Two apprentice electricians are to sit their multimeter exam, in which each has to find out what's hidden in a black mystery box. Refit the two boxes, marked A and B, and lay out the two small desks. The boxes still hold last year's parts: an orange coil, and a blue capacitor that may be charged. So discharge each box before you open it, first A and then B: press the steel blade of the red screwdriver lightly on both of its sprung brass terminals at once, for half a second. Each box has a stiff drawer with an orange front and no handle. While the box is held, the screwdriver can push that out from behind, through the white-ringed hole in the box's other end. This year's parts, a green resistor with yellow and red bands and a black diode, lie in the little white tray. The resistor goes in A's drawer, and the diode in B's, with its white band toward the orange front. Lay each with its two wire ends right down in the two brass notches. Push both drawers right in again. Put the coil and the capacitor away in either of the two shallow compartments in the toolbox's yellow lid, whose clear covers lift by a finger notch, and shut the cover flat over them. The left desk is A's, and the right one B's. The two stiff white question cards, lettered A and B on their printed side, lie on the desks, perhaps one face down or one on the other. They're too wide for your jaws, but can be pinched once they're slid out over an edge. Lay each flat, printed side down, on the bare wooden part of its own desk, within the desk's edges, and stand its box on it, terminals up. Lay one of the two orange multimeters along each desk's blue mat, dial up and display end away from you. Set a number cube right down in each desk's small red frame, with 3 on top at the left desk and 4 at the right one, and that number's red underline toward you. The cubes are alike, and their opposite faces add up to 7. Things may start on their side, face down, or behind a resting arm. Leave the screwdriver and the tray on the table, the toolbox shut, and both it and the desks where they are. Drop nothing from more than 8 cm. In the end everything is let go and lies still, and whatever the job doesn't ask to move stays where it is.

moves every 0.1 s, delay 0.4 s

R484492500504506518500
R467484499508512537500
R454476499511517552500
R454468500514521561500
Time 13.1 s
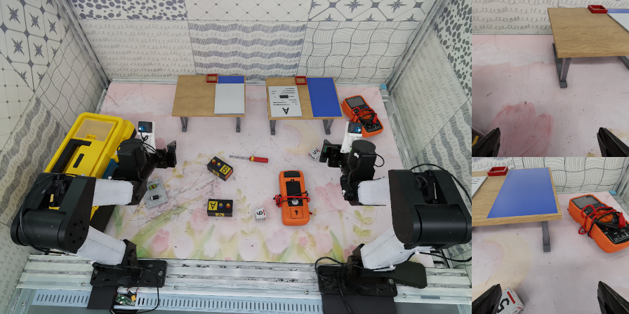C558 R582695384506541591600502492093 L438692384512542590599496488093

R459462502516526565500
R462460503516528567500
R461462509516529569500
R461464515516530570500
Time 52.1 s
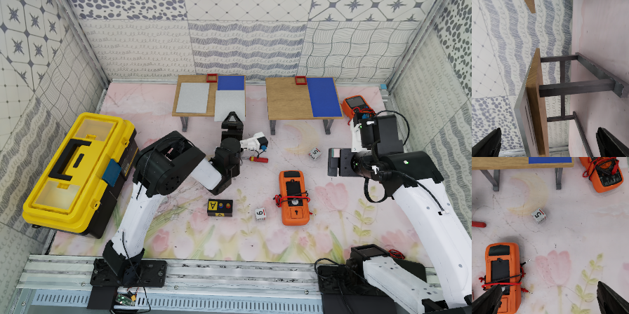C558 R572666349502582557600499498092 L496693405501507600494600493091

L501491503504500496460
L501493502502500497460
L500496501501500499475
L500500501500500500493
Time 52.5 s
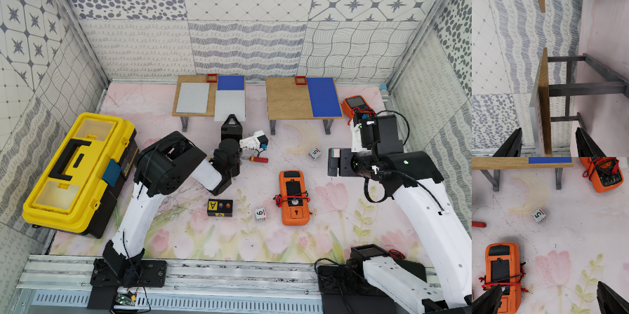C558 R572666349502582557600499498092 L496691405501502600497600498044

hold
hold
hold
hold
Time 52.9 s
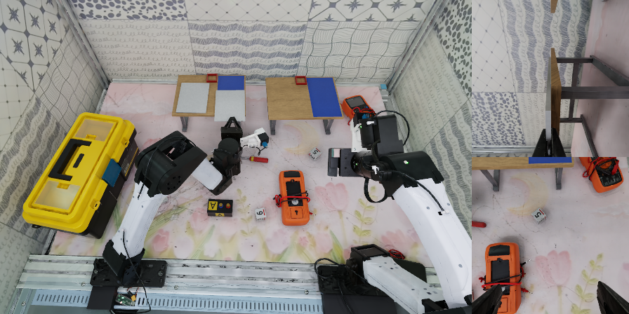C558 R572666349502582557600499498092 L496689405501500600499600500004

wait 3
R516476492500504500500 L501483497
R531452485500509500500 L501466494
R539439480501511499500 L521454488499499500497
R535445475498508499500 L543444480499498499497
R524470473493504499500 L566445474
R516484476491502499500 L575451471498497499497
R506499483491499500500 L567468478496495501497
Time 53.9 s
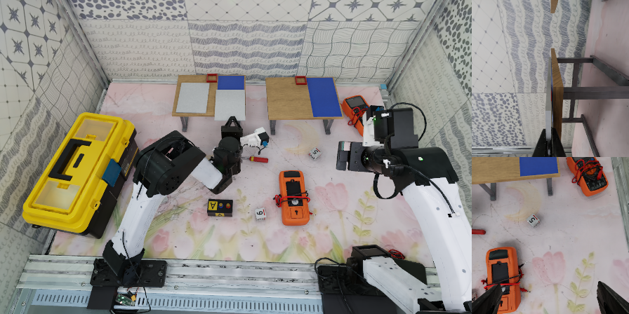C558 R580651348508578562599500487092 L497685405501501600498600499004

R501505488492497500500 L559484486495493502497
R499508491494497500500 L550518502494493505497
R498506494496497500500 L545546511492494508497
R499504496497498500500 L532561520493495508497
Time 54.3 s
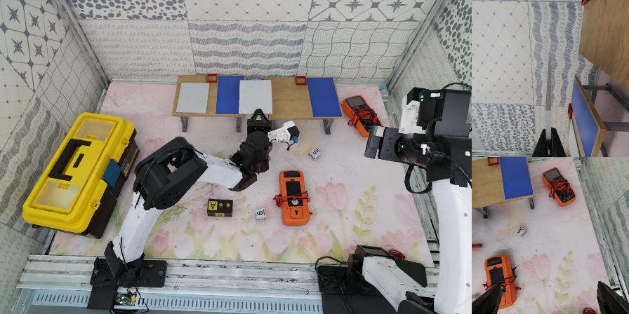C558 R588639343513579560598499480092 L523665396504498600504600502004

R499504496497498499500 L523560524494496507497
R500503497 L511546519497498503497
R500502498 L503533514
L497520509
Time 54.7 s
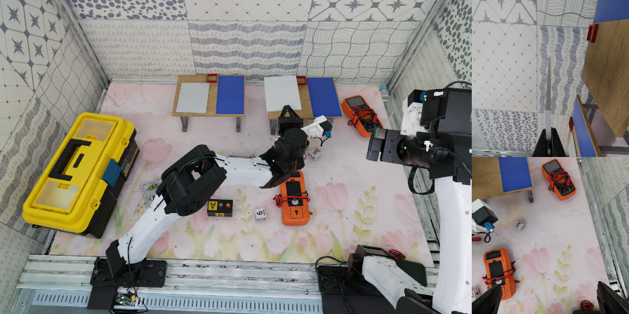C558 R587641341512581557598499482092 L542675399499501600502600499004

L498512506
L501503503501500497497
L501502501
hold
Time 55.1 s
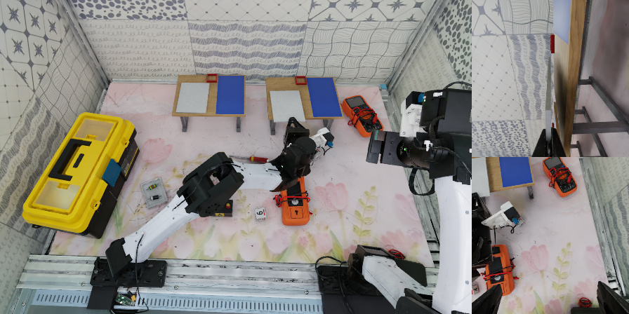C558 R587641340511582556598498483092 L544688402497504600497600496004

hold
hold
hold
L500501501500500499540
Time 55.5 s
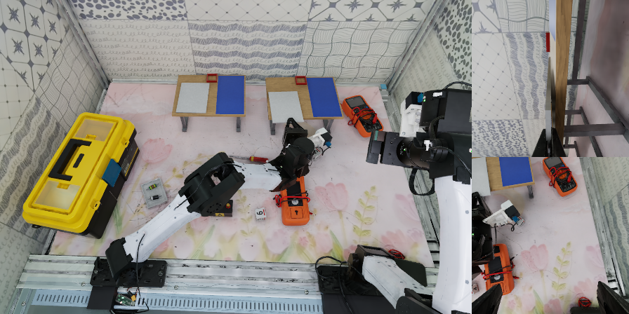C558 R587641340511582556599498483092 L544688403497503600499600497004

L500501501500500499540
L501501500500500499540
L500501500500500500540
L500501500500500500540
L500501500500500501525
L500501500500500501508
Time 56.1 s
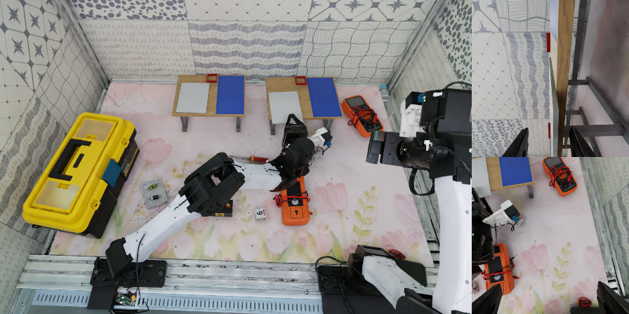C558 R587641340511582556599498483092 L544688403497503600500600497048

hold
hold
hold
hold
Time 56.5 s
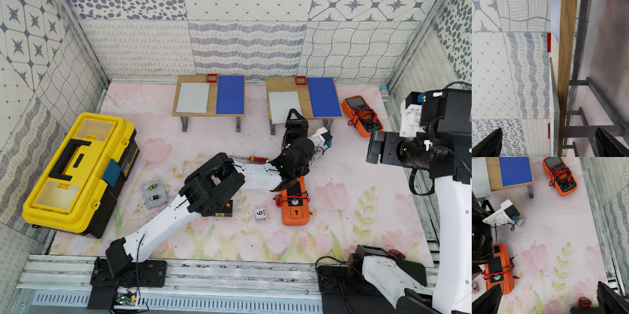C558 R587641340511582556599498483092 L544688403497503600500600497091

L500502506495507501500
L500505511490514501500
L498510513488516501500
L497504512489515500500
L501496506494510497500
L504494500497507496500
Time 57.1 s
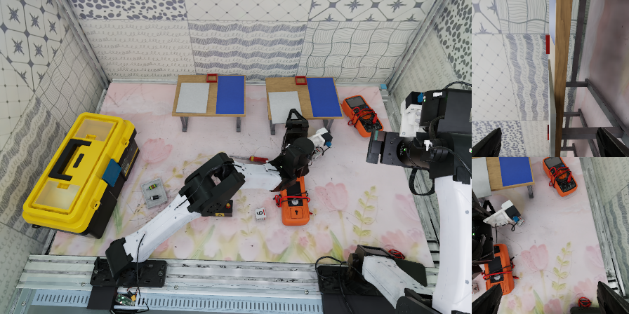C558 R587641340511582556599498483092 L544691404502506600499600494091

L506492496498504496500
L504490495499503497500
L503489495
L502489495
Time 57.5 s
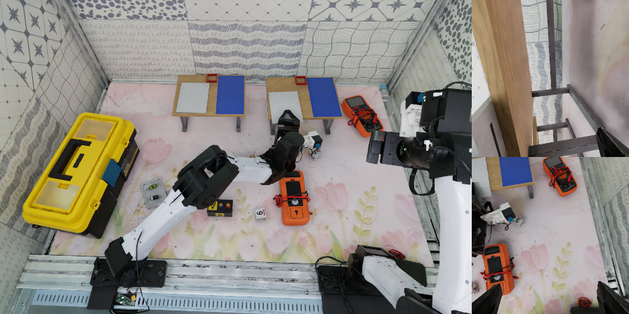C558 R587641340511582556599498483092 L542698409512515598496599485091

L501489495500501498460
L501489495500500499460
L501490496499500499470
L500502495497501502491
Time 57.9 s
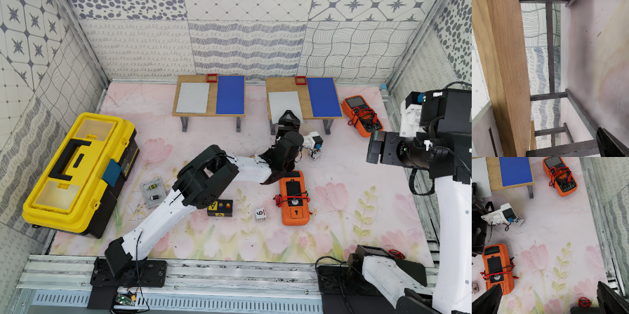C558 R587641340511582556599498483092 L543698409513516598497599485082

L500503495497500502495
L500505495498500503500
L500505497
L500505497
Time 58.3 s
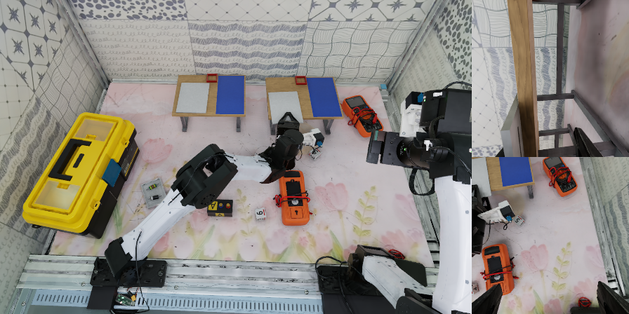C558 R587641340511582556599498483092 L543694409514514598500599486045

L501505497
L501505498
L501505499
L500504499
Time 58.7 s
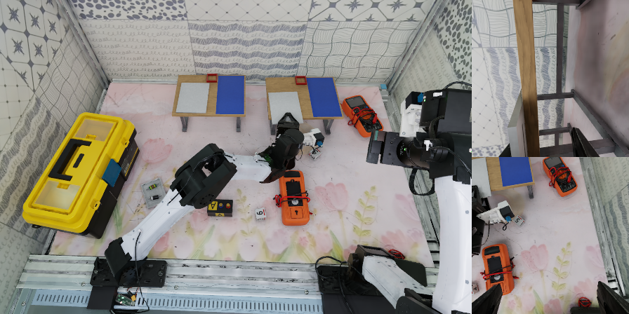C558 R587641340511582556599498483092 L543694408514515598499599485044

L500505499
L500505500
L500504500
L500504500
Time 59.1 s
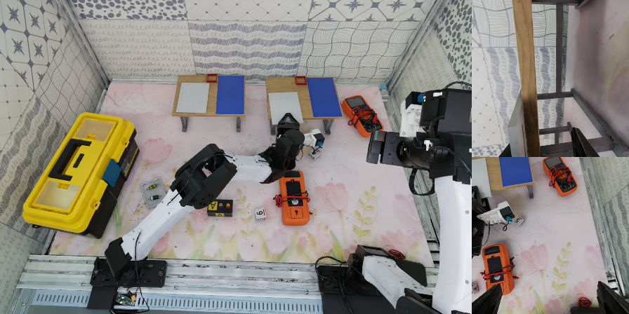C558 R587641340511582556599498483092 L543694408513515598498599485044

L500504500
L500504500
L500504505
L500504510
L501504515
L501504520
L499504523
L498504525
L496505526
L495505528
L493505523
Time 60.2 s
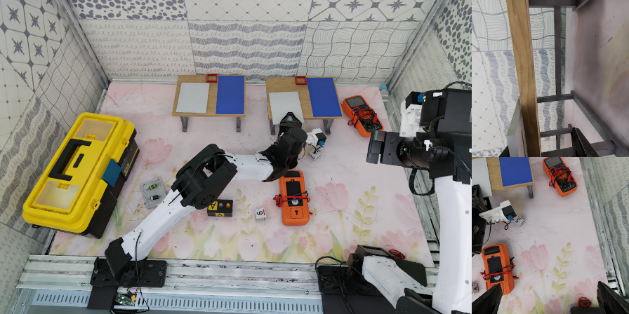C558 R587641340511582556599498483092 L545694409514516598496599484044

L492505518
L492505514
L492505513
L492505513
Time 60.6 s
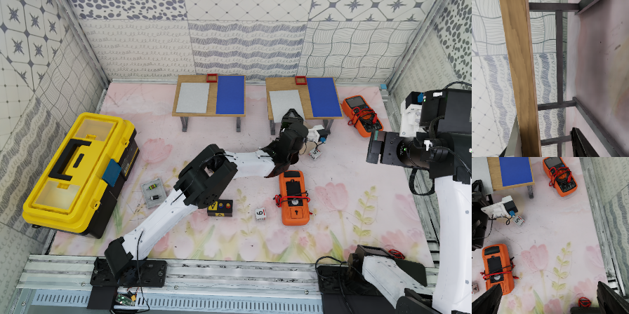C558 R587641340511582556599498483092 L546694414515516597496599484044

L492505511
L492505508
L494505505
L496505503
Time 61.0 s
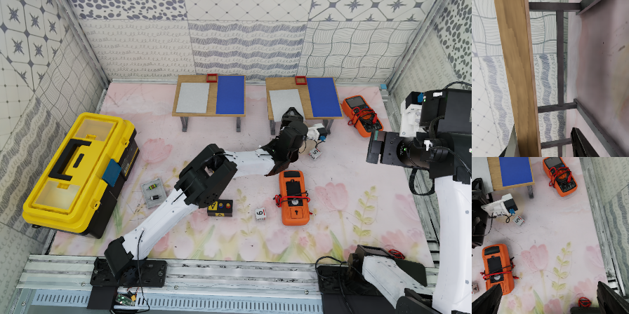C558 R587641340511582556599498483092 L546694415516516597497599484044

L496505502
L497505501
L497505500
L497505500
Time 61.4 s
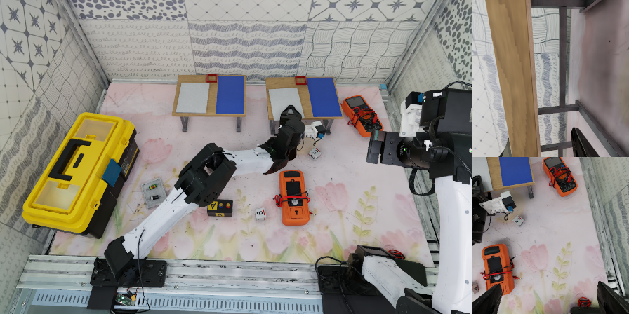C558 R587641340511582556599498483092 L546694417516515598498599485044

L496505506
L496506511
L496506510
L497507506
L499506501
L501506499
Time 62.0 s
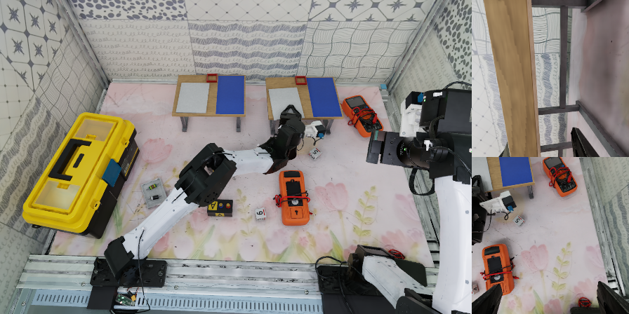C558 R587641340511582556599498483092 L545694419515514598499599486044

L501506499
L500506499
L501506499
L500506499
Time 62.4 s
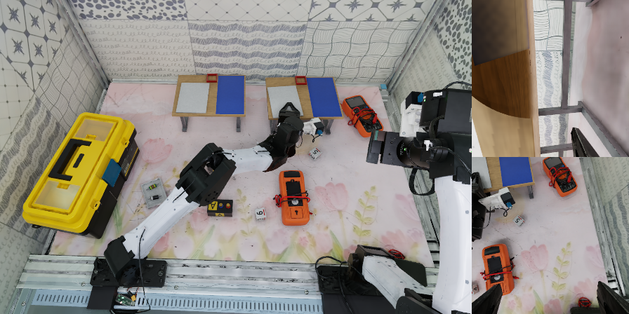C558 R587641340511582556599498483092 L545694420514514598499599486044

L502498497498501501540
L503491495498502501540
L505479494500502499530
L508463493503502496509
L508461494504502495500
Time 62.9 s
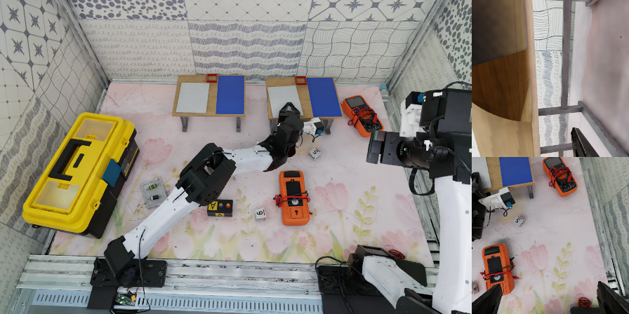C558 R587641340511582556599498483092 L544696420514516598497599484062

L508460494504502495500
L508460494505502494500
L508459494505502494500
L509460495505502494500
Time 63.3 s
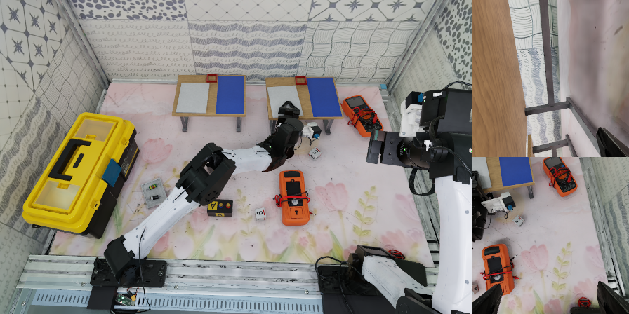C558 R587641340511582556599498483092 L543700420513520597493598480092

L509460495505502494500
L507460497506501493500
L506461499506501493500
L507462500506501492500
